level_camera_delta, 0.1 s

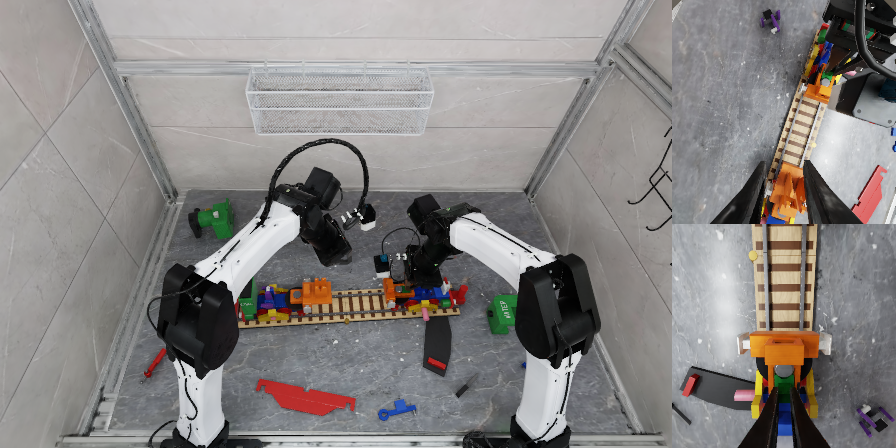R 181 789 469, -25 97 -2, -8 0 100, 12. L 21 703 497, 45 88 17, 39 -3 -92, 36. Camera 888, 1 77 64, 100 -1 0

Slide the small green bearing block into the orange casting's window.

R491501499500500500488 L500500500500500500499
